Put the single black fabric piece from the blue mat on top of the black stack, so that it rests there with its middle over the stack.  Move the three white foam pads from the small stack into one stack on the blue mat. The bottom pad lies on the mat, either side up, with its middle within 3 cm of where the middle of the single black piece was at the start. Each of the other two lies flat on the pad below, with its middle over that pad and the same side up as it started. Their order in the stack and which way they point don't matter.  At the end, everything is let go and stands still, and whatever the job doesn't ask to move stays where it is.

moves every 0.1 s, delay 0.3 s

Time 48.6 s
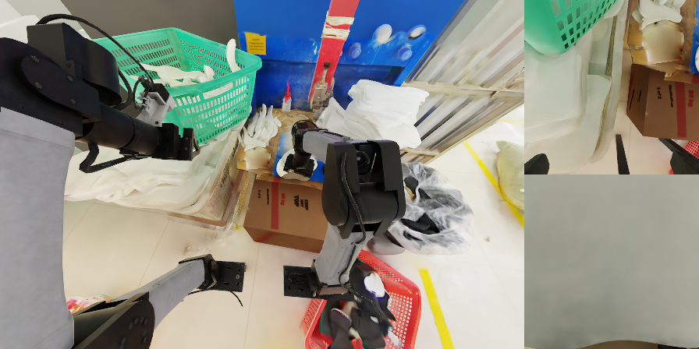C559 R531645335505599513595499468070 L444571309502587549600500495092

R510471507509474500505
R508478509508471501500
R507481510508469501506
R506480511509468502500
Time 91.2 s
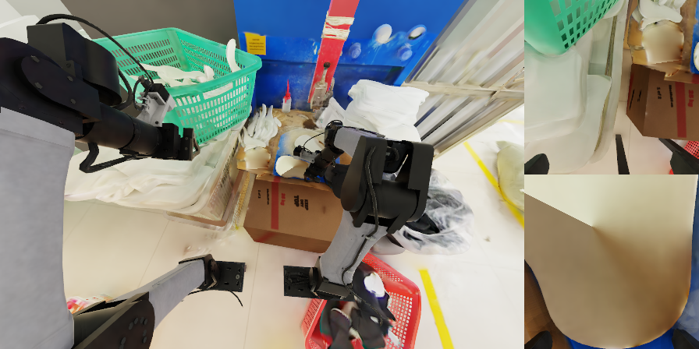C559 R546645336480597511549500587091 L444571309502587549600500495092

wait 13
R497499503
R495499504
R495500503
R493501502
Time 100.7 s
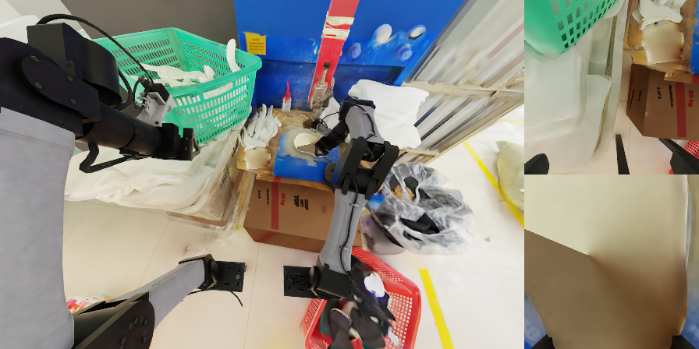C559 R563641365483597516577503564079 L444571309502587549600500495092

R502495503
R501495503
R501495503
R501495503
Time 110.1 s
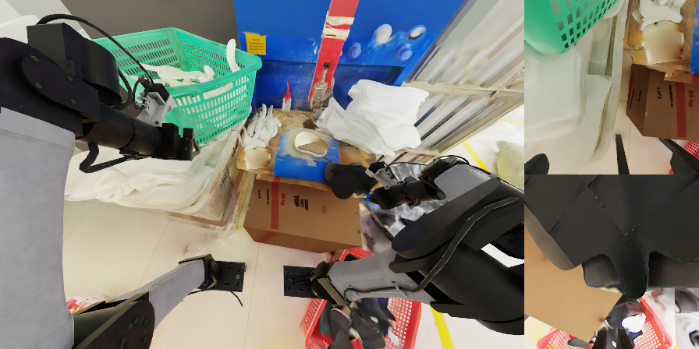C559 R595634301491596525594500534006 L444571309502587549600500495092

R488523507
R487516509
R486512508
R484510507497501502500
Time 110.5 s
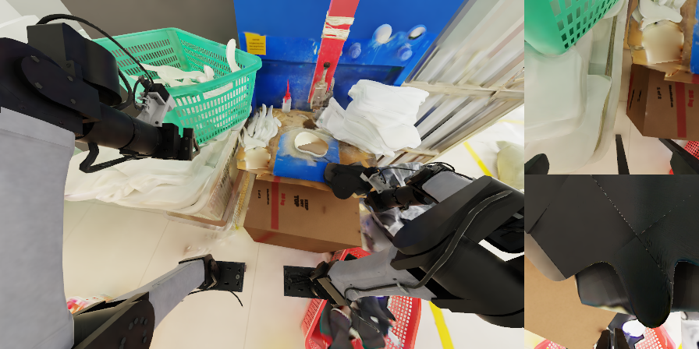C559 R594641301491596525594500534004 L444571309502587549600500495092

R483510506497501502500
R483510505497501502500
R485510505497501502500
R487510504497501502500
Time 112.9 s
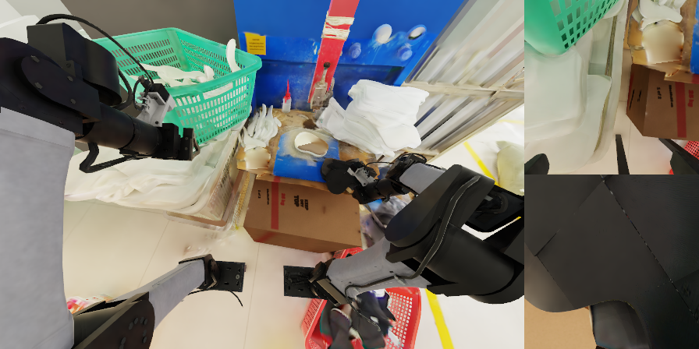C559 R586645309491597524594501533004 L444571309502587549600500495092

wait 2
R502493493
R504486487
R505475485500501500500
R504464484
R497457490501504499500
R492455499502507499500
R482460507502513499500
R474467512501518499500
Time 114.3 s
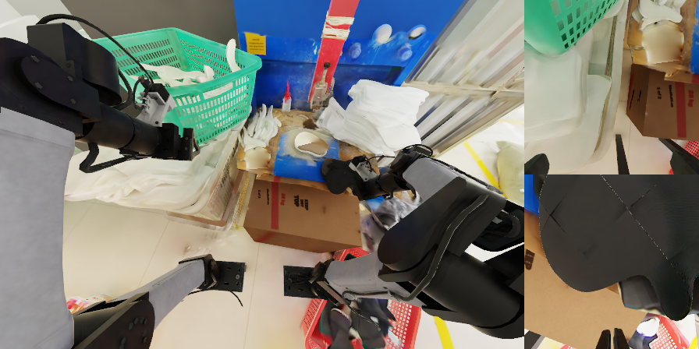C559 R580634309493597525597501524004 L444571309502587549600500495092

R474489513500527499500
R480489514501525498500
R487489514502522498500
R497489511503517497500
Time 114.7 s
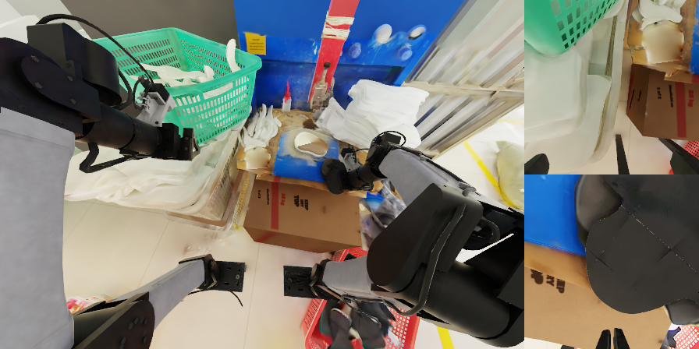C559 R568632314497597523600502506004 L444571309502587549600500495092

R500489512503514497500
R501489513504512497500
R499489515504510497500
R499489516504509497500
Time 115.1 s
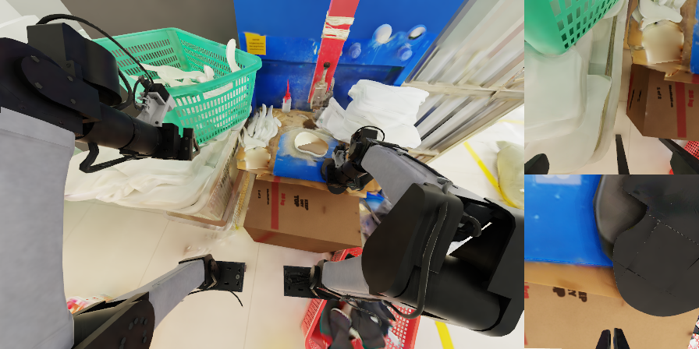C559 R560632316500598520599502489004 L444571309502587549600500495092

R501489517504508497500
R501489518504508497500
R501489518504507497500
R502489516504507497500
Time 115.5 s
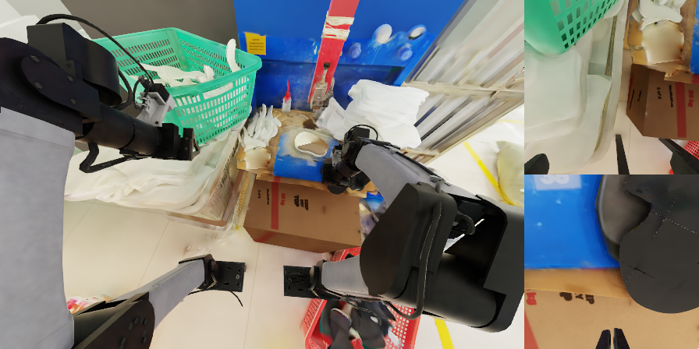C559 R558632317502598519598502482004 L444571309502587549600500495092

R504489514504505497500
R506489512504504497500
R507489512504503497500
R507489512504502497500
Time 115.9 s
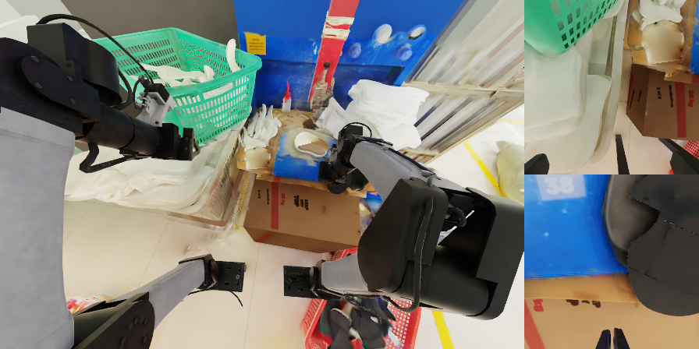C559 R556632319503598519597501477004 L444571309502587549600500495092

R507489512504502497500
R505491509504501498500
R503495505
R502498502
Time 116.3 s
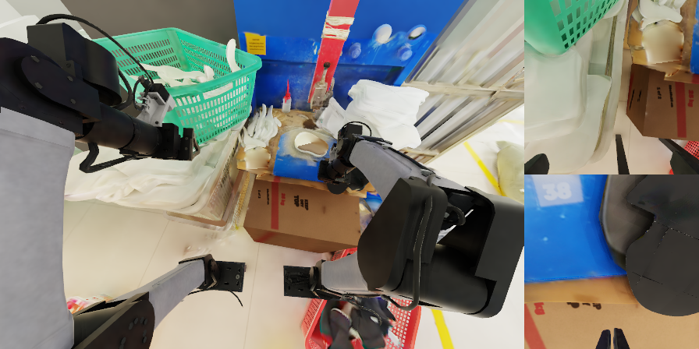C559 R556631320505598520597500475004 L444571309502587549600500495092

R502498502
R501498502
R501498502
R501498501
R501498501
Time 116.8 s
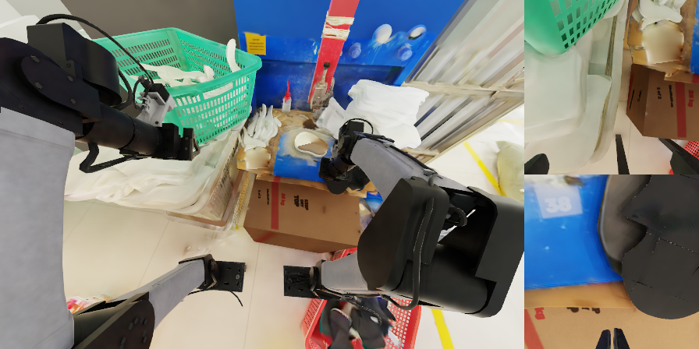C559 R557630321506597522597500474004 L444571309502587549600500495092

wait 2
R499510505
R498520510
R498530513
R496539512
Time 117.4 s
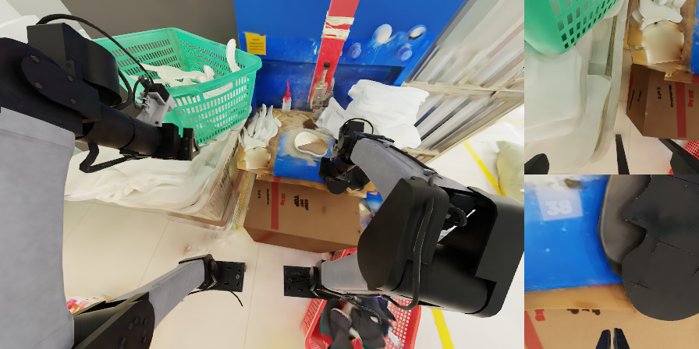C559 R557630322506597523597500474004 L444571309502587549600500495092

R496538508
R497535505
R499528503
R499524502497500500500
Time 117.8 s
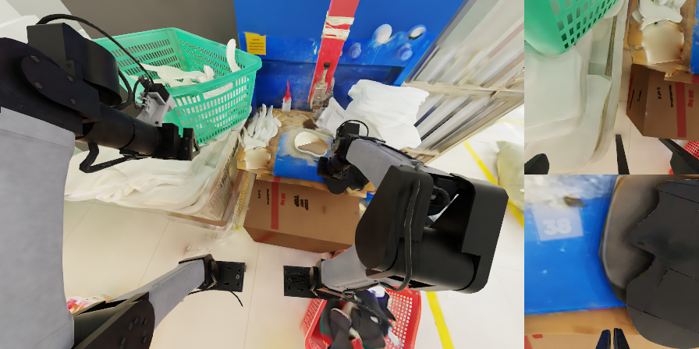C559 R558635327507597525597500474004 L444571309502587549600500495092

R500519502496500500500
R501515503497500500500
R502510506
R503507508
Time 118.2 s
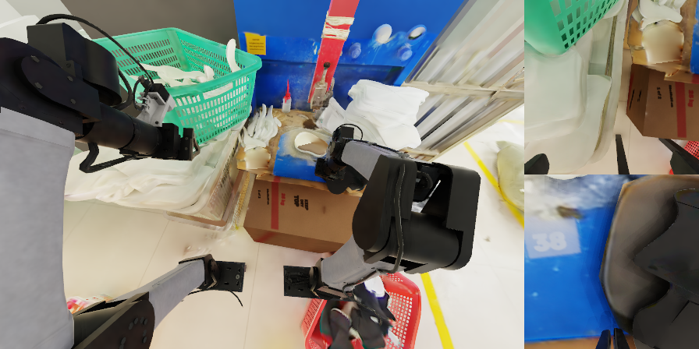C559 R558641330507597525597500474004 L444571309502587549600500495092

R503506507
R503507506
R503507505
R502508505497500501500
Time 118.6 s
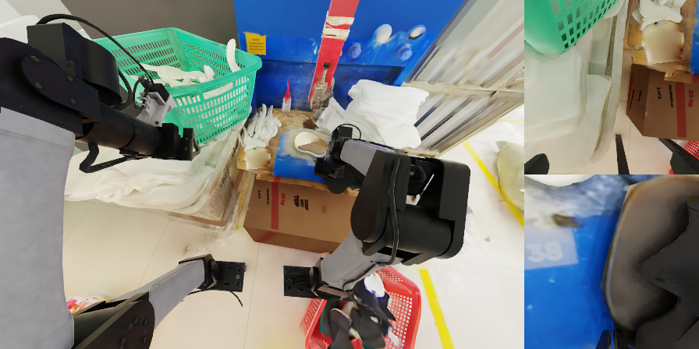C559 R559642332507597525597500474004 L444571309502587549600500495092

R501508501497500501500
R500509497496500501500
R498509494496500501500
R498509494496500501500
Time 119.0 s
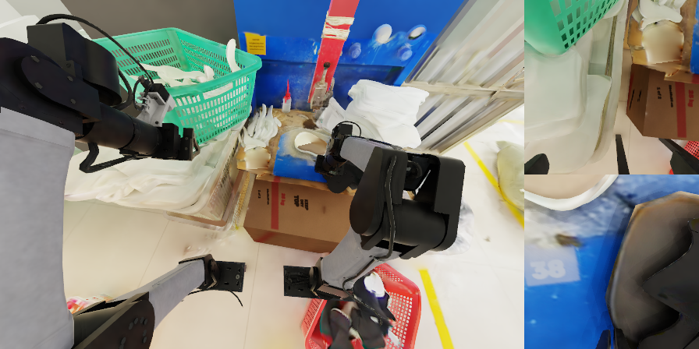C559 R560642336507596526597500474004 L444571309502587549600500495092

R498509494496500501500
R499509494496500501500
R499509494496500501500
R498508494496500501500
R498507494496500501500
R499505494497500501500
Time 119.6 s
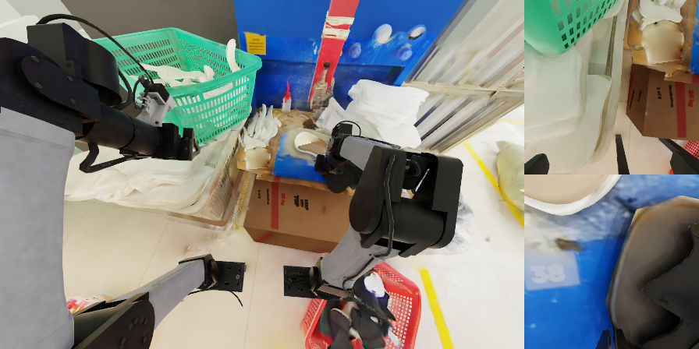C559 R560643336507596526597500474004 L444571309502587549600500495092

R500502496
R500499497
R500499498
R500499498
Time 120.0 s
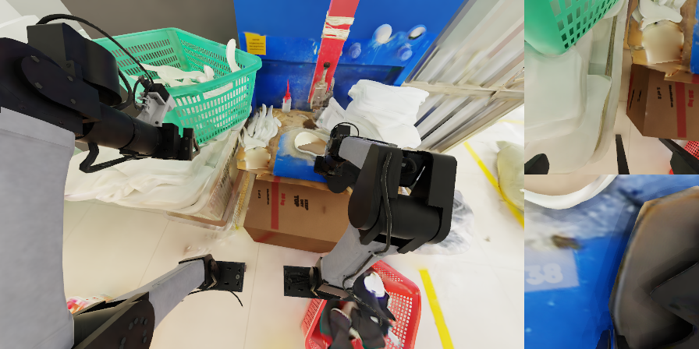C559 R559645336507597524597500475004 L444571309502587549600500495092

R501499499
hold
hold
hold
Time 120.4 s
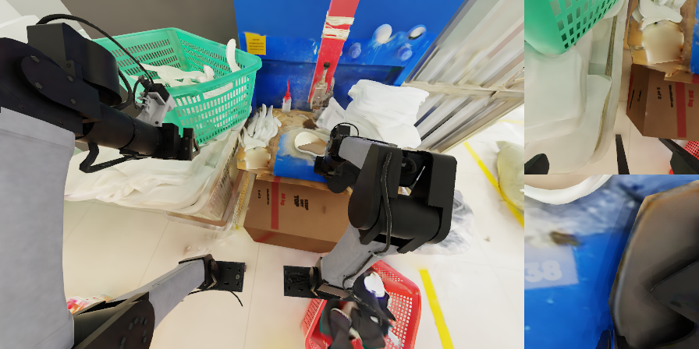C559 R559645335506597523597500475004 L444571309502587549600500495092

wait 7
R496491495
R492484489
R490471485
R487460482502499499500
R488450481504498499521
R490446479506497498521
R491443475508496498540
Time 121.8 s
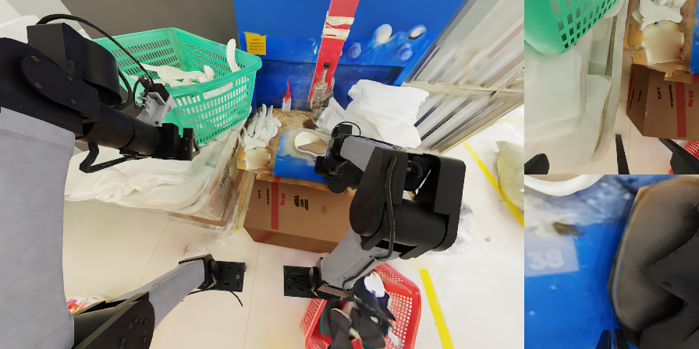C559 R559641333506597523596500474004 L444571309502587549600500495092

R493442473510494497535
R494442472511493496540
R495443472512492496538
R496464480508493498525
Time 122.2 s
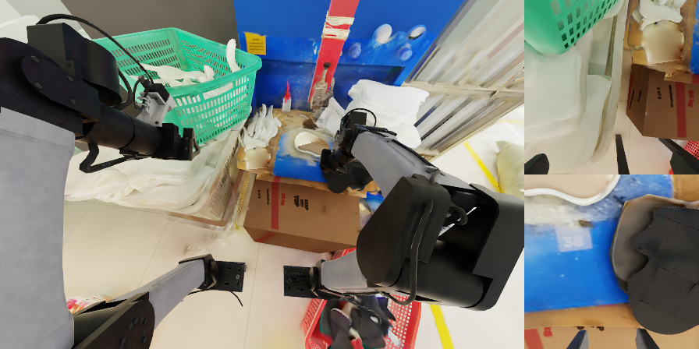C559 R558622328508594532597500474046 L444571309502587549600500495092

R495484487503494499509
R493501495499495501500
R493505498498495501500
R493504499499496501500
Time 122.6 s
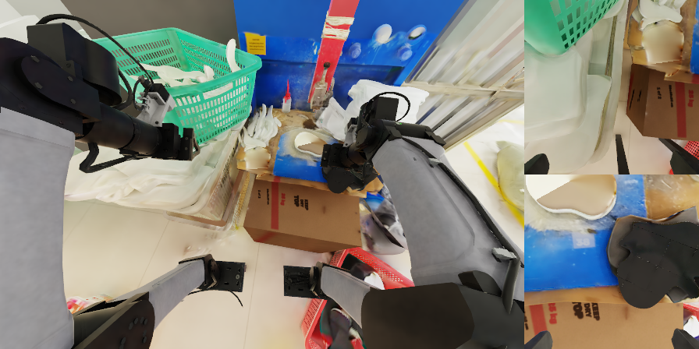C559 R558604322512589545597498477091 L444571309502587549600500495092

R493504500500496501500
R494504501500497501500
R495502501
R497499502
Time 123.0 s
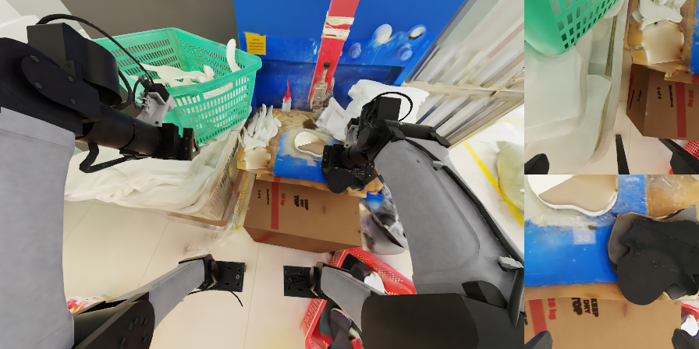C559 R558604320511589544598498479091 L444571309502587549600500495092

R499499502
R500499502
R500499502
R500498502
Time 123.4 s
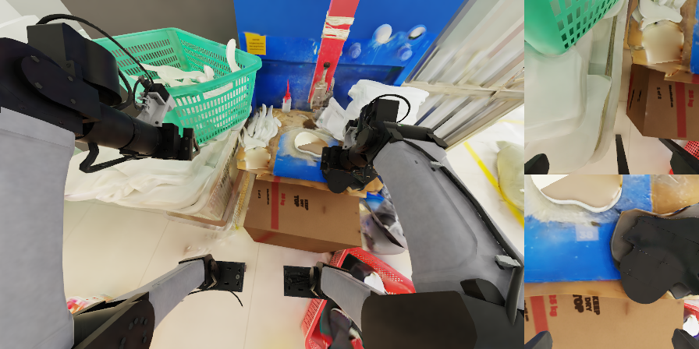C559 R557605320509590543598499481091 L444571309502587549600500495092

R500498502
R500498502
R500498502
R500498502
R500498502
R500498502
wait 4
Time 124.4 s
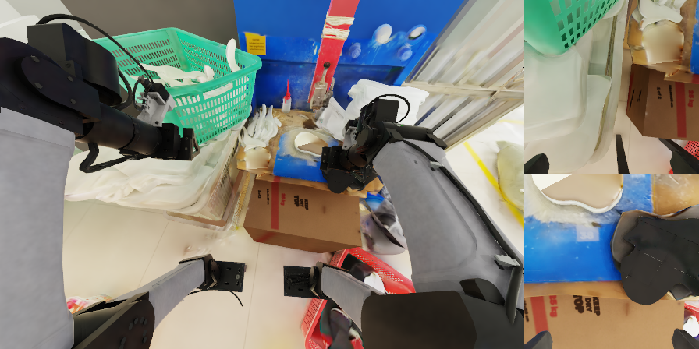C559 R557605320509589544598499481091 L444571309502587549600500495092

hold
hold
hold
hold
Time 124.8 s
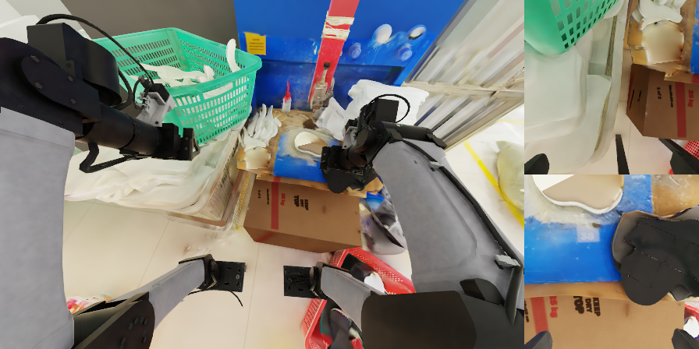C559 R557605320509589544598499481091 L444571309502587549600500495092

hold
hold
hold
hold
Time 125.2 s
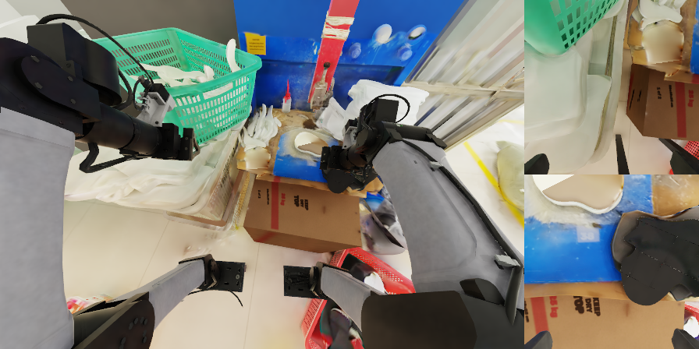C559 R557605320509589544598499481091 L444571309502587549600500495092

hold
hold
hold
hold
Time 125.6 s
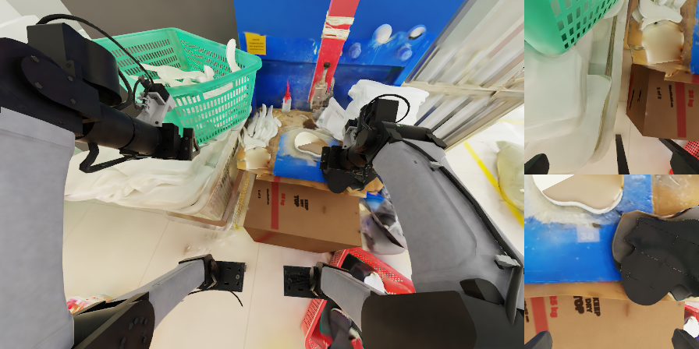C559 R557605320509589544598499481091 L444571309502587549600500495092

done
